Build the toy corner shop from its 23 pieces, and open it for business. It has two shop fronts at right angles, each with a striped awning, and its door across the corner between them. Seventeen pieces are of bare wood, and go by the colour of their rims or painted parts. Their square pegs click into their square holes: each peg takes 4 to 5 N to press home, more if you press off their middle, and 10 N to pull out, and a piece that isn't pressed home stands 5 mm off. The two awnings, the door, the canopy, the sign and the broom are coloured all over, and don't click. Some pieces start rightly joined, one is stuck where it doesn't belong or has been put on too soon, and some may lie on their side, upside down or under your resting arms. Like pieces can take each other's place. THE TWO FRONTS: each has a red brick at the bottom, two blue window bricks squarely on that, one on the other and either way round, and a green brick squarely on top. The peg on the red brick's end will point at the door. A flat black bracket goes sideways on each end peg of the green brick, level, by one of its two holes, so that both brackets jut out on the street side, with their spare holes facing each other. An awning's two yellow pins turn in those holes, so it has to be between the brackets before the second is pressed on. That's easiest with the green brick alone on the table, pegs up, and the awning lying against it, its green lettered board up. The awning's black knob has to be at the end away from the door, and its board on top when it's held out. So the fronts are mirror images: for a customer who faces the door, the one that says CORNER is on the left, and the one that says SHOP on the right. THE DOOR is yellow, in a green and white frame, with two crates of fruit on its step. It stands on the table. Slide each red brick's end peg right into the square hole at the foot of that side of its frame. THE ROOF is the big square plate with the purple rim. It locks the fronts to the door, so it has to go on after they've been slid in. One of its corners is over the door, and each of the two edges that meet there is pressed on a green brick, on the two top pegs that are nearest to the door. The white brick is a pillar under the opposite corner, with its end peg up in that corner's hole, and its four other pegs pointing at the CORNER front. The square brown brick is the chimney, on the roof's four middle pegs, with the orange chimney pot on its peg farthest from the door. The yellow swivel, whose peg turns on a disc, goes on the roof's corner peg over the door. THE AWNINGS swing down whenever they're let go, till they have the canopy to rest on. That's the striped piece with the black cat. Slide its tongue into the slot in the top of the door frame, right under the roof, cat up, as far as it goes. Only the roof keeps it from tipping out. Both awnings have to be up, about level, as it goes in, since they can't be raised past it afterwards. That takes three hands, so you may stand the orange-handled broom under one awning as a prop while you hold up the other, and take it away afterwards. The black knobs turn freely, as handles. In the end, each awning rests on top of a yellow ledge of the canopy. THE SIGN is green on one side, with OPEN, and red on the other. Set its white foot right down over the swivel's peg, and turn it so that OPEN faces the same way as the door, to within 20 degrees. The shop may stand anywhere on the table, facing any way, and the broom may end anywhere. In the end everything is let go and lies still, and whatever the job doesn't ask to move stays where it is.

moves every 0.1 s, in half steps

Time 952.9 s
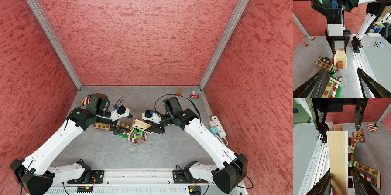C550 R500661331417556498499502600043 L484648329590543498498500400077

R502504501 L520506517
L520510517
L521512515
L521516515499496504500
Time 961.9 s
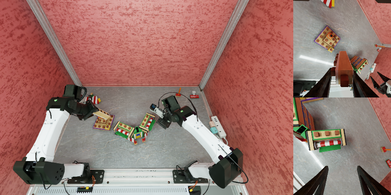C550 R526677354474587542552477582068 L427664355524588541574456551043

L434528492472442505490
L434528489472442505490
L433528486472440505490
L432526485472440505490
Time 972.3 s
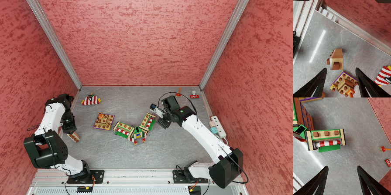C550 R526677354474587542553476582068 L384689341477597491451496587069

L535438508500526497500
L533464507497536495500
L534484510495548493506
L532490518498554493507
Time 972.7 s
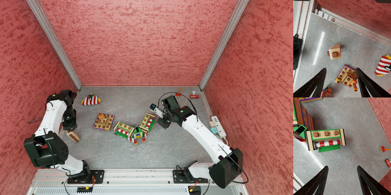C550 R526677354474587542553476582068 L388684343476597494466497594073

L532492524499558492507
L533494530502558491500
L532496534503560490500
L533498535505560491500
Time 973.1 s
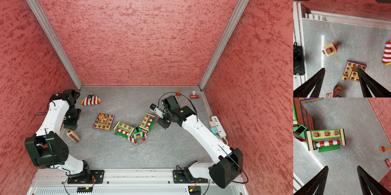C550 R526677354474587542553476582068 L392684346478597498491500600078

L535500537505562491505
L535502537504562493505
L536506535504562493505
L534508534501562493500
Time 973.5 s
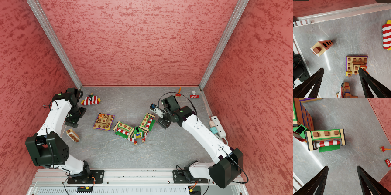C550 R526677354474587542553476582068 L396685351480598505519499598083

L537510534501562493500
L537512534501562493500
L539514535502562494500
L537514534502564494500
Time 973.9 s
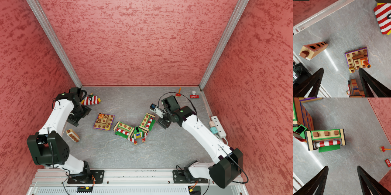C550 R526677354474587542553476582068 L400686355483598509545499589084

L538514532502564494506
L539512535504564495506
L540514533503562497506
L542514535503562497500
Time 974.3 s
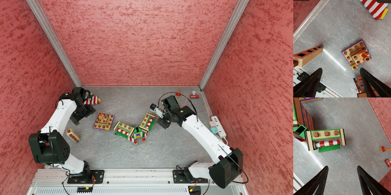C550 R526677354474587542553476582068 L404688358487598513568500573091

L541514532504562498500
L541514532505562497500
L541512532505562497500
L542512535507564498500
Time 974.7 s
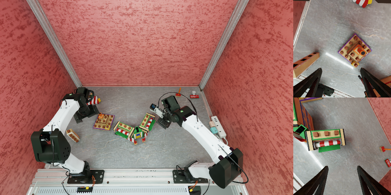C550 R526677354474587542553476582068 L409690361490598516586500552092

L544514534507564498500
L546514533507564498500
L546514533508562496500
L546514533510562498500
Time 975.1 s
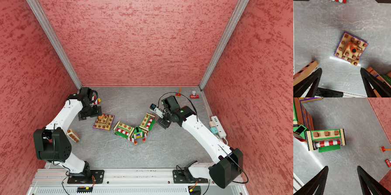C550 R526677354474587542553476582068 L414692364495598519597500526092

L546516533510562498500
L548518532511562499500
L543522533510556498500
L538524529510548498500
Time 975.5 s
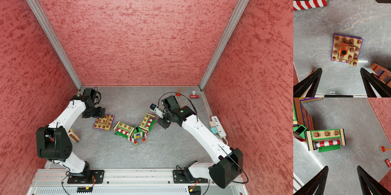C550 R526677354474587542553476582068 L418695366498598521600502500092

L533522530510538498500
L526520525508528496500
L522516524508520494500
L519516521508514494500
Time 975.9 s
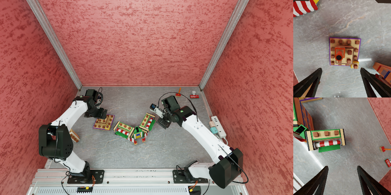C550 R526677354474587542553476582068 L420699368499598522599503490092

L517516520508510494500
L516516518505508494500
L516512518505508494500
L517508517505508494500
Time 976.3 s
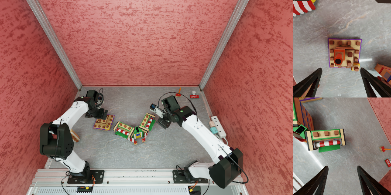C550 R526677354474587542553476582068 L420701369500597522599503489092

L517502514506506492500
L515500513506506492500
L517500511505506494500
L517500511505506494500
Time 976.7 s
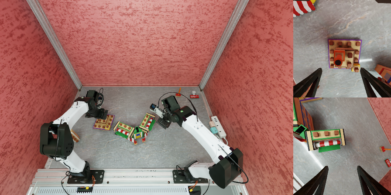C550 R526677354474587542553476582068 L420701369500597523599503488092

L515500510505506494500
L515500510505506494500
L515500510505506494500
L515498510505506494500
L514498512505506494500
L514498509505506494500
L512498507504506495500
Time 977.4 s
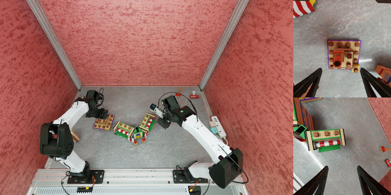C550 R526677354474587542553476582068 L421702369501597523599502488092

L512498507504506495500
L512498507504504495500
L511498506504504495500
L511498506504504495500
L511498506504504495500
L511498506504504495500
L511496506504504495500
L511496506503504497500
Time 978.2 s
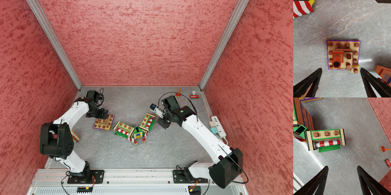C550 R526677354474587542553476582068 L421702370501597524599502488092

L509496505
L508496506
L506496505
L506496505
L506496505
L506496505
L506496505
L506496505
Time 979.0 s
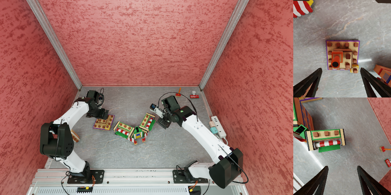C550 R526677354474587542553476582068 L422702370502597524599501487092

L503496505
L503496505
L502496504
L502496504
L499496504
L499496504
L499496504
L499496504
L499496504
L499496504
L499496504
L502514510
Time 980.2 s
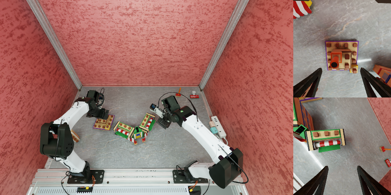C550 R526677354474587542553476582068 L422702370503597524599501486092

L504530514503500500500
L504540514
L504546508
L503546503
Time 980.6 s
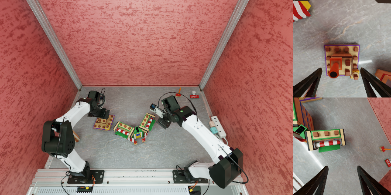C550 R526677354474587542553476582068 L422705373503596527599501486092

L502544501
L501534498
L503532497
L501530496
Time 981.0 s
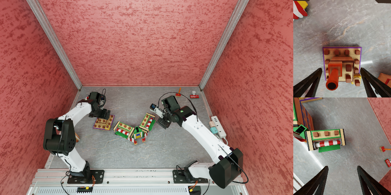C550 R526677354474587542553476582068 L423709375503596527599501486092

L502534494
L502530491
L502530491
L502530491
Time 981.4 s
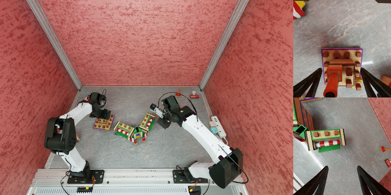C550 R526677354474587542553476582068 L423711375503596528599501485092

L501532490
L502530488
L500524487
L500518487
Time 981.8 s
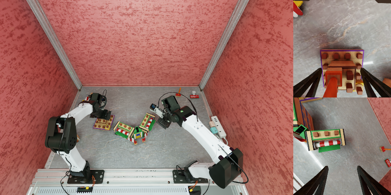C550 R526677354474587542553476582068 L423713376503596528599501485092

L500518487
L500518484
L500518484
L500518484
L500518484
L500518484494500501500
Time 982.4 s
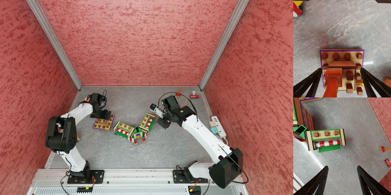C550 R526677354474587542553476582068 L423713375503596527599501485092

L500514487
L501508493
L501506496
L501506496
L501506496
L501506496
L499506494
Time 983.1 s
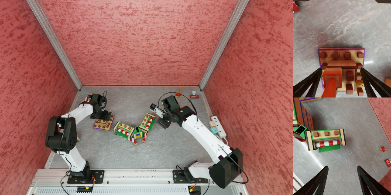C550 R526677354474587542553476582068 L423714375503596526599501485092

L499504494
hold
hold
hold
L500502497498500499460
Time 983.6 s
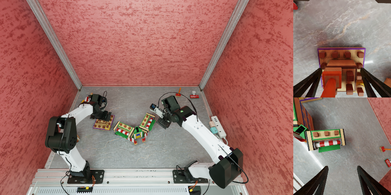C550 R526677354474587542553476582068 L423715374503597526599501485083

L500500500498500499460
L500500500498500499476
L498500499500500500488
L498500499500500500488
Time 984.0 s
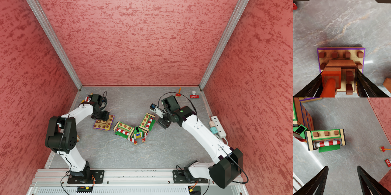C550 R526677354474587542553476582068 L423715374503597526599501485063

L498500499500500500488
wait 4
L498470499
L498438499
L491398482500492500490
L486360470506484499490
L477342447513474500490
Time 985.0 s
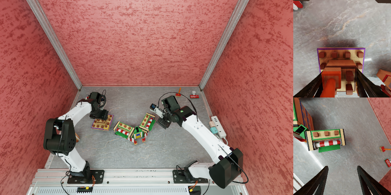C550 R526677354474587542553476582068 L423706371503597523599500487063

L467340423516464500490
L460360401513458500490
L453380391510452501490
L453408394507454501490
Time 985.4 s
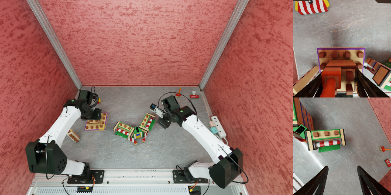C550 R526677354474587542553476582068 L419685358500595531600499504063

L459430399504458501490
L463446404503462503490
L471462432503470503490
L468464432503470503490
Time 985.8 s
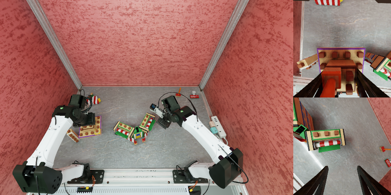C550 R526677354474587542553476582068 L415678345495595532598499518063

L468464426506468502490
L464460415507464504490
L471462432507470504490
L469470430506470502490
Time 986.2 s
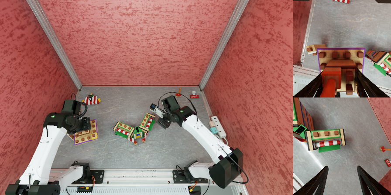C550 R526677354474587542553476582068 L413674334492594533595498530063

L468478435502470501490
L468480432500470503490
L473480436500472503490
L477482450502478504490
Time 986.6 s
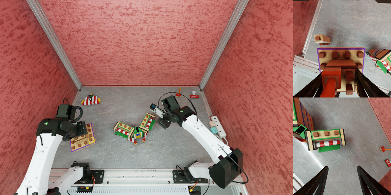C550 R526677354474587542553476582068 L410673326489595531591497541063

L472490461493478502490
L469496474487480500490
L473496483487484500490
L481492495493492499490
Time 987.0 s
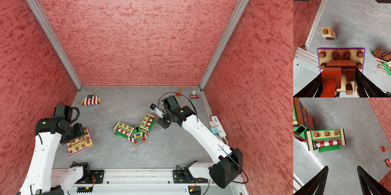C550 R526677354474587542553476582068 L406675322487597521587501549063

L489486504
L488484511
L488484514506500502490
L486484517507500504490
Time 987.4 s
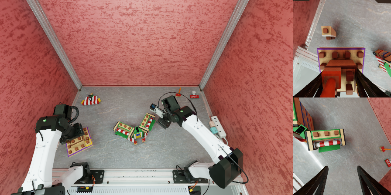C550 R526677354474587542553476582068 L405676322488598518587501550063

L489482517509500505490
L491480514510500503490
L492480509510498503490
L492480506509498502490
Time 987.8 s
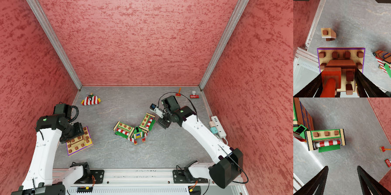C550 R526677354474587542553476582068 L405676323488598518587501549063

L492480506507498504490
L492480506507498504490
L494480508507498504490
L494480508509498505490
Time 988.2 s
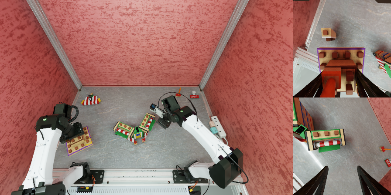C550 R526677354474587542553476582068 L404676324488598518587501550063

L495478506509498505490
L493478505509498505490
L492478506509498505490
L492478506509498505490
L493478505509498505490
L486482517509498505490
L479486529509498505490
L474490541509500505490
L470490548510500503490
L472486549510502503490
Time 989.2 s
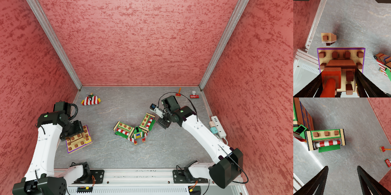C550 R526677354474587542553476582068 L402678328489598516587502550063

L474484546512502505490
L480480540512502505490
L482476534513502506490
L482476532512500505490
